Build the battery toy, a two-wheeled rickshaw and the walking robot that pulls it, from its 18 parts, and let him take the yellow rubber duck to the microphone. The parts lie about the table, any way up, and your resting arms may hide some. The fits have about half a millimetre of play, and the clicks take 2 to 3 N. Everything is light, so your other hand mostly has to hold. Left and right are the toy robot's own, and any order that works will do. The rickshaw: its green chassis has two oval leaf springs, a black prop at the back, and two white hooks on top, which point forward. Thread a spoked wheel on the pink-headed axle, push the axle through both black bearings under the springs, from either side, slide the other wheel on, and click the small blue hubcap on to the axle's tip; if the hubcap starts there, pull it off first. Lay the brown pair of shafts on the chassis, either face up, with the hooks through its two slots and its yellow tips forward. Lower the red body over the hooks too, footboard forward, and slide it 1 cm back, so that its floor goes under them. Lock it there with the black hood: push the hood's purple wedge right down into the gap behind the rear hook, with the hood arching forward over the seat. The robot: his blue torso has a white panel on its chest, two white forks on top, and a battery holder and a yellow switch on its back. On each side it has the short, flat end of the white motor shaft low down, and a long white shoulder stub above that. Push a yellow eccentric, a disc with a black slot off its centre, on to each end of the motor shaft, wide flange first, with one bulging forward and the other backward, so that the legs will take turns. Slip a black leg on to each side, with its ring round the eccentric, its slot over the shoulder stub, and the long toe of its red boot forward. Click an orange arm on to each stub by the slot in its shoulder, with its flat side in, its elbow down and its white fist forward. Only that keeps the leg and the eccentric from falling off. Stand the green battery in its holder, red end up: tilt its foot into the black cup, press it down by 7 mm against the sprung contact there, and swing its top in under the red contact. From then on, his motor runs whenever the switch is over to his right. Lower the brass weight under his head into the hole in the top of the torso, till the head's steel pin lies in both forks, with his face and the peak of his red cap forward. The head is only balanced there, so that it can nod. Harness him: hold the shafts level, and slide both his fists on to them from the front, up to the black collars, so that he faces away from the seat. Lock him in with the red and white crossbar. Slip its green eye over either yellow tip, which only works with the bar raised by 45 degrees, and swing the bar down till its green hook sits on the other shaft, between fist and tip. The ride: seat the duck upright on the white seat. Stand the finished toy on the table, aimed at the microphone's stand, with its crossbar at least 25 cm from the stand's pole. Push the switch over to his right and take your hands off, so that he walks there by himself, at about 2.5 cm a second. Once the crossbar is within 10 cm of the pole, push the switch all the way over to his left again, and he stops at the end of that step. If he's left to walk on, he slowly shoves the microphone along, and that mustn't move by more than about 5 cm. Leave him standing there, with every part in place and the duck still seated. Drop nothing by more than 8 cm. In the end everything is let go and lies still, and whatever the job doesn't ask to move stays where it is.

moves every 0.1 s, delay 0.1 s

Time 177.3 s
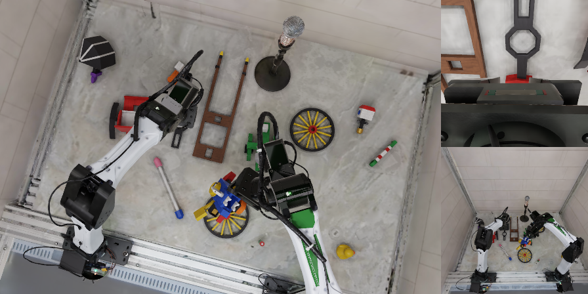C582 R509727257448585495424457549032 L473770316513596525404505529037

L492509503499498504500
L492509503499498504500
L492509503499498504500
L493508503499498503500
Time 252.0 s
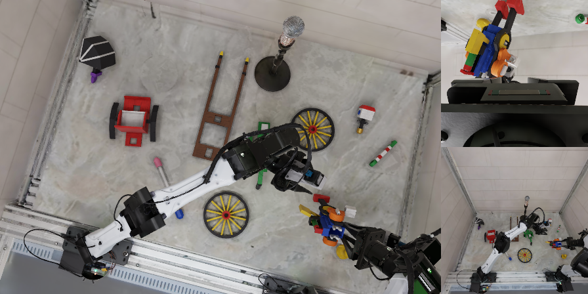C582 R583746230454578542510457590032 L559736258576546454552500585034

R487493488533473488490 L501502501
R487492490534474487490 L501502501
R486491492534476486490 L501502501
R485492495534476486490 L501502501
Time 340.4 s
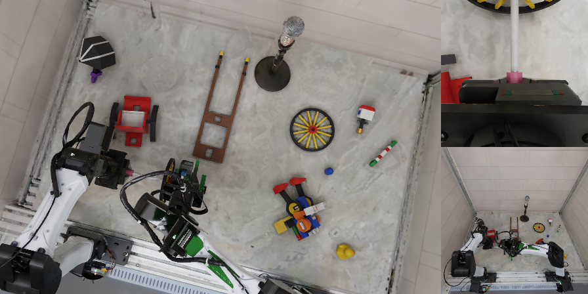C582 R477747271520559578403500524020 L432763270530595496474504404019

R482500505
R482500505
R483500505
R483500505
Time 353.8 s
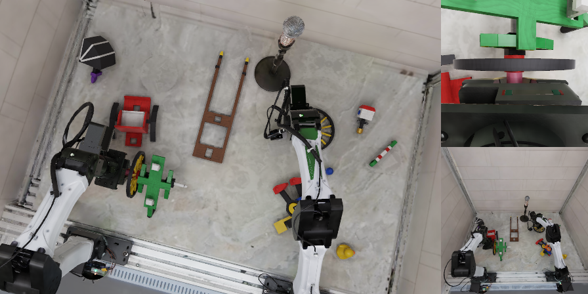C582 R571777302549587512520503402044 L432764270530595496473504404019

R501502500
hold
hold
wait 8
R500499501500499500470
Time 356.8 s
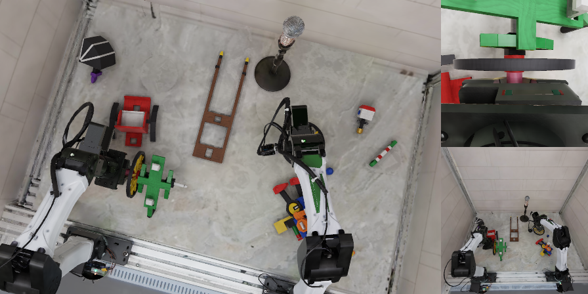C582 R559764287529593522514519403026 L432764270530595496473504404019

R421454483531503542490
R420465480527500544490
R418472478525498546490
R416483477523495548490
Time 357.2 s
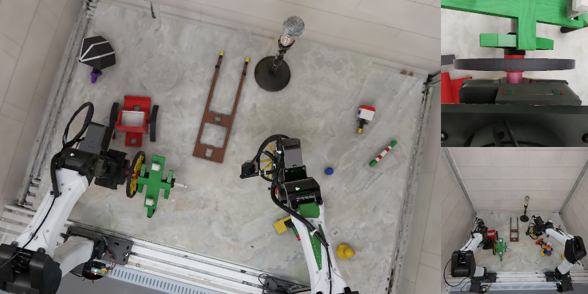C582 R538756274496590543501543410026 L432764270530595496473504404019

R415490477521493549490
R414492478519490549490
R413489479518488550490
R416482483516486548490
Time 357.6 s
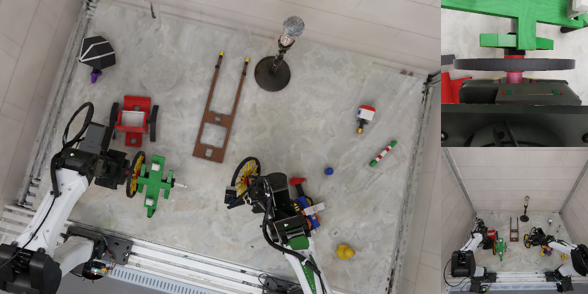C582 R518765259460578549488548413026 L432764270530595496473504404019

R421477483514485546490
R431483487509486535490
R441489493506489526490
R453489497503493517490
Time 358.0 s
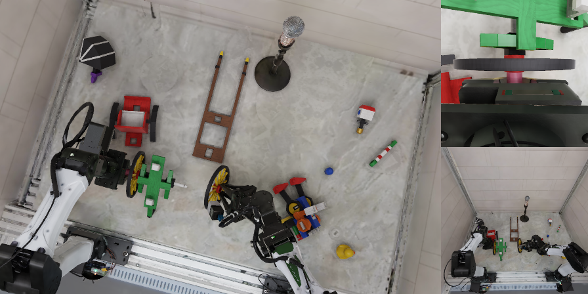C582 R498766255431552550480552417026 L432764270530595496473504404019

R463489499501496511490
R476490499499498507490
R485490500499500506490
R492490501500501505490
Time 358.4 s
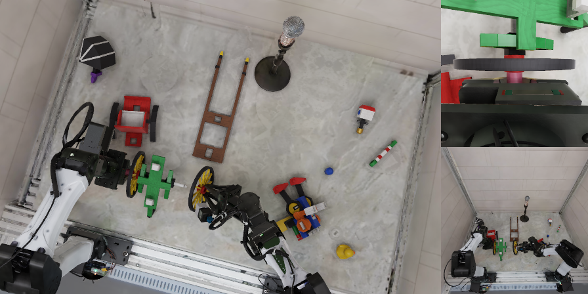C582 R489766254424545546480552417026 L432764270530595496473504404019

R494490501501501504490
R494490501501500504490
R493490501501500504490
R493490501501500504490
R493490501501500504490
R493490501502500503490
R493490501502500503490
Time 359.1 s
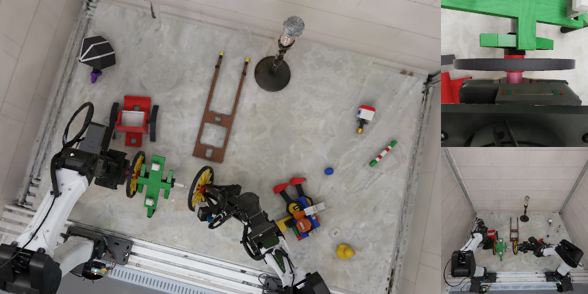C582 R488766254424545547479550416026 L432764270530595496473504404019

R495490501502500503490
R496490502502500503490
R496490503502500503490
R496490503502500503490
R496490503502500503490
R496490503502500503490
R496490503502500503490
R496491502502500503490
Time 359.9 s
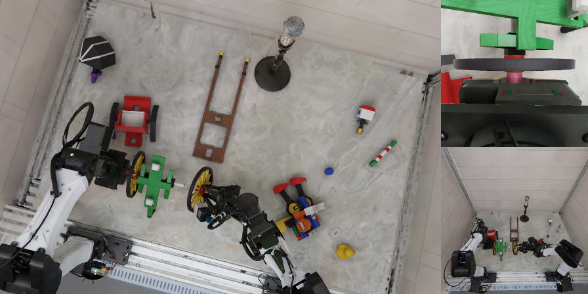C582 R488766254424545546479550416026 L432764270530595496473504404019

R496491503503500503490
R496491503503500502490
R497491503503500502490
R497492502503500502490
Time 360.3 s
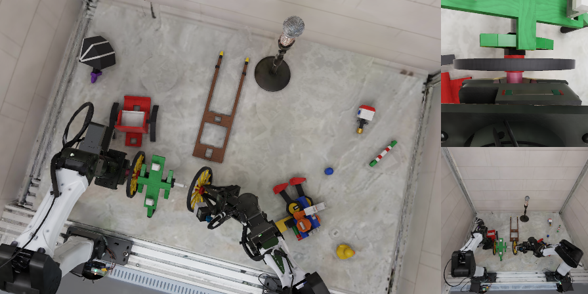C582 R488766254424545546478549416026 L432764270530595496473504404019

R498492503503500502490
R498492503503500501490
R498492503503499501490
R498492503503499501490
R498492503503499501490
R498493502503499501490
R498493502503499501490
R498493502503500501490
R498494502503500501490
R498494502503500501490
R494494502505497508490
R491494503506494513490
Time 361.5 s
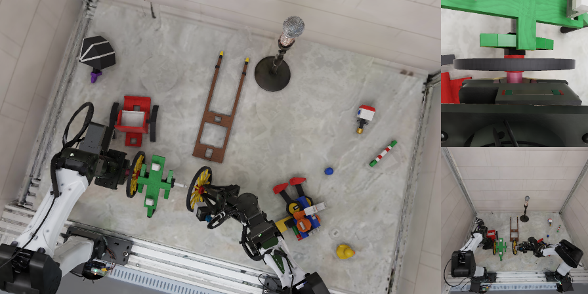C582 R487766254423544546477549416026 L432764270530595496473504404019

R491495502506494514490
R491493499506493515490
R492492498507493516490
R493492498506493515490
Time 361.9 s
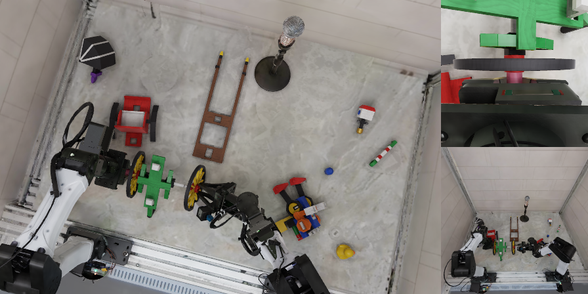C582 R484766255416533543476550416026 L432764270530595496473504404019

R494492498506494514490
R495492498505494513490
R497492498504496510490
R499492499503497507490
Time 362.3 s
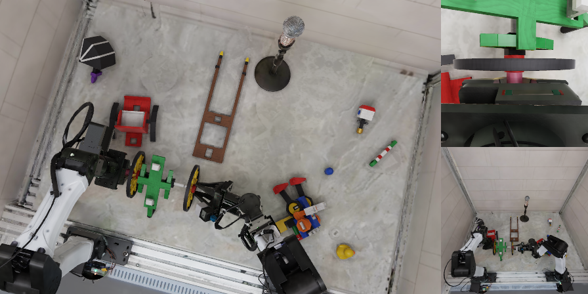C582 R482767255410521539475550417026 L432764270530595496473504404019

R501492499502499504490
R501492500503499503490
R502495501
R502496501
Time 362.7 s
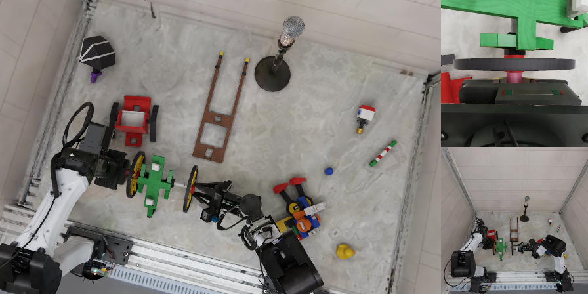C582 R481766255409517538475550417026 L432764270530595496473504404019

R502497501
R503498501
R503498502
R503498501
R503498501
R502498501
R502499501
R503498501
R503498502
R502499501
R502499501
R502498501
R503498501
R503498501
R502498501
R502498501
R502498501
R502498501
R503498501
R502499501
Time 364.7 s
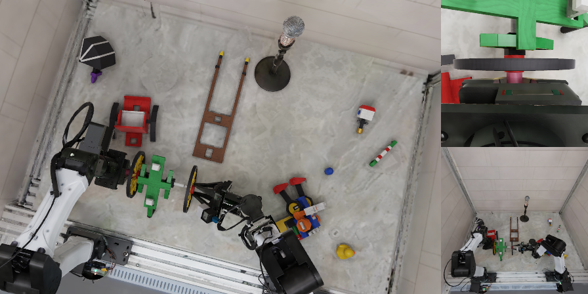C582 R481765255409516537475551417026 L432764270530595496473504404019

R502499501
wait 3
R501502501
R500502502499501500490
R500502501
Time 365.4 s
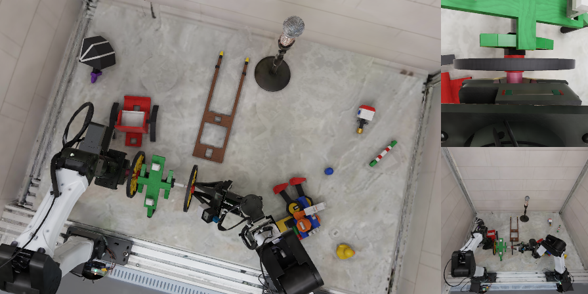C582 R482765255409515538474551418026 L432764270530595496473504404019

hold
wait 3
R498500502
R497500503
R495499504500501501490
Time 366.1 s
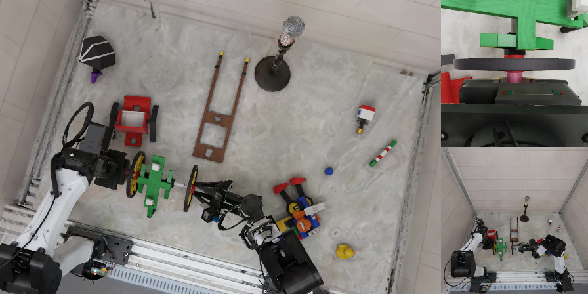C582 R481765255409515538474550418026 L432764270530595496473504404019

R493500505
R490501504
R487500503
R486499504
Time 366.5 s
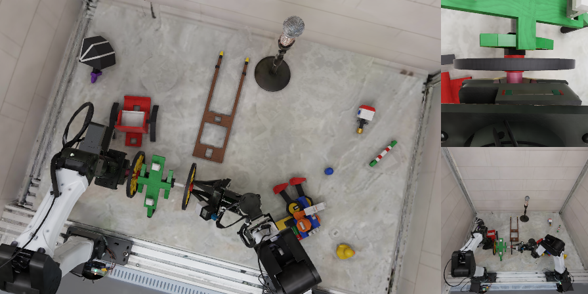C582 R480765256409514538474550417026 L432764270530595496474504404019

R487500505
R490500504
R491500504
R491500503
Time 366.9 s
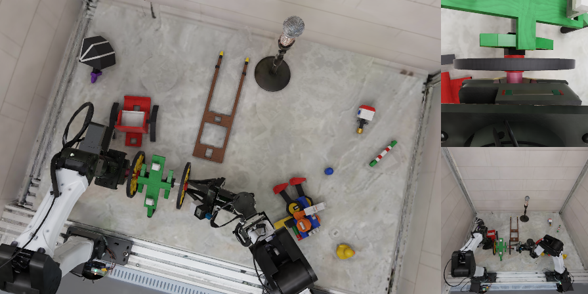C582 R476765257408514538474550418026 L432764270530595496474504404019

R490500504
R490500504
R490500504
R491500504
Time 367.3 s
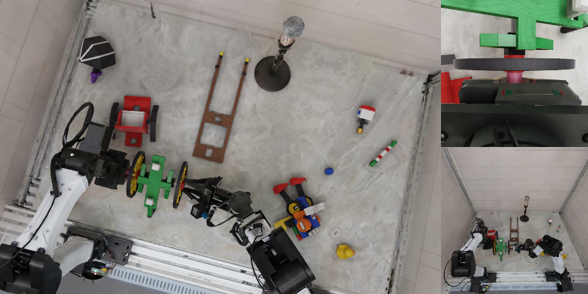C582 R474765258408514538474550418026 L432764270530595496474504404019

R494501503
R496501502
R498501502
R498500502
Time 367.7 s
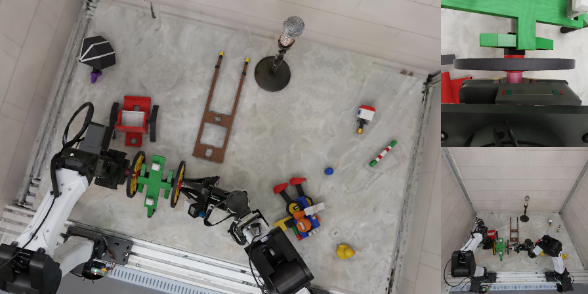C582 R472765258408514538474550417026 L432764270530595496474504404019

R498500502
R498501502
R498500502
R498500501
R498500502
R498501502
R498501502
R498500502
R498500502
R498500502
R498500502
R498501502
R499501502
R499500501
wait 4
R500500501500500500514
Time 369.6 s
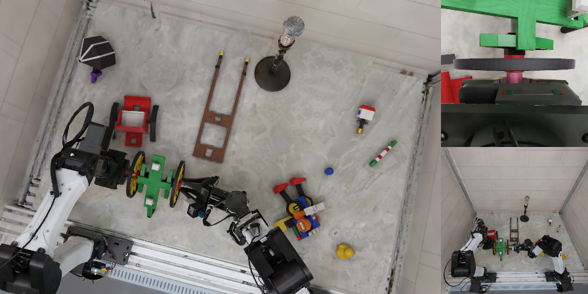C582 R472765258409515538473550418026 L432764270530595496474504404019

R501500500500500500507
R503500499500500500512
R506502497499499500505
R515502495499499500505
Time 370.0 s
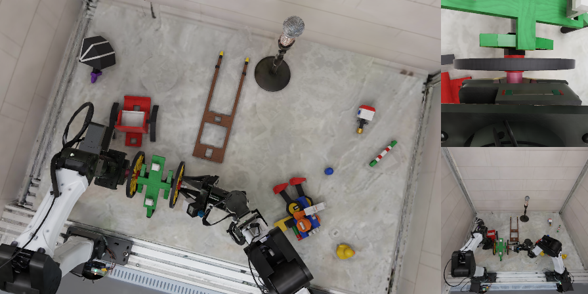C582 R472765259409514539473550418038 L432764269530595495473504404019

R523502492
R537501489493503500500
R544495488487505501500
R543486490479510504500
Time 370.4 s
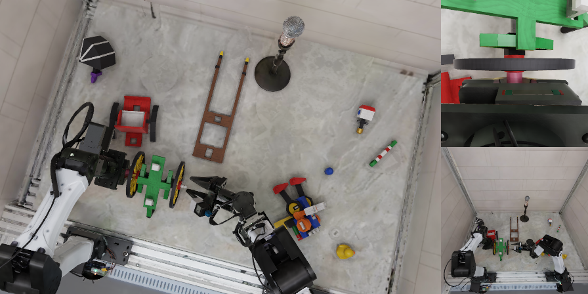C582 R479767258411518542470546416040 L432764269530595495473504404019

R540484493472513505500
R539491493466516506500
R541500494461519506500
R543507493458522506500
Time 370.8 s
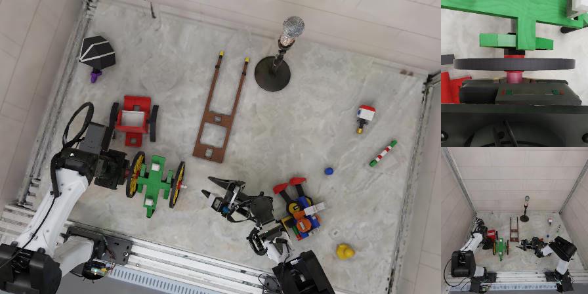C582 R491759258417522551455526415040 L432764269530595495473504404019

R543510492456523507500
R543511491456524508500
R543513490456524508500
R543514489457525509500
